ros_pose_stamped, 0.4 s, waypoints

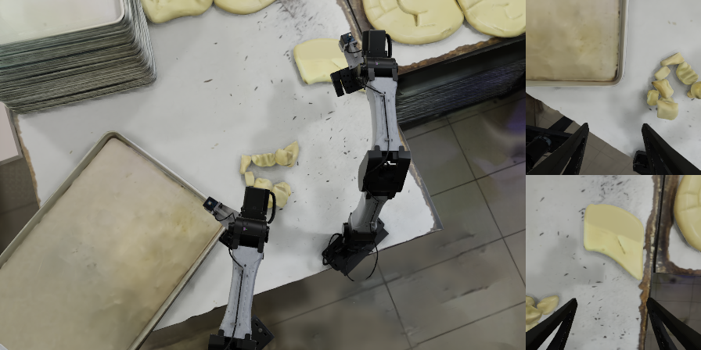R 332 -516 169, 33 -12 -94, -35 -94 0, 95. L 239 -2 182, 27 6 -96, 19 -98 -1, 70. Camera 96 46 1459, 15 -15 -98, -68 -73 0
right_pose: {position: {x: 0.3320, y: -0.5165, z: 0.1691}, orientation: {x: 0.968, y: -0.177, z: 0.176, w: 0.031}}
right_gripper: {position: 0.0946}
left_pose: {position: {x: 0.2390, y: -0.0015, z: 0.1816}, orientation: {x: -0.985, y: -0.093, z: -0.141, w: 0.018}}
left_gripper: {position: 0.0702}

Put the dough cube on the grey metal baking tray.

right_pose: {position: {x: 0.3371, y: -0.5236, z: 0.1679}, orientation: {x: 0.968, y: -0.173, z: 0.181, w: 0.034}}
left_pose: {position: {x: 0.2348, y: -0.0622, z: 0.1551}, orientation: {x: -0.981, y: -0.142, z: -0.128, w: 0.026}}
left_gripper: {position: 0.0697}
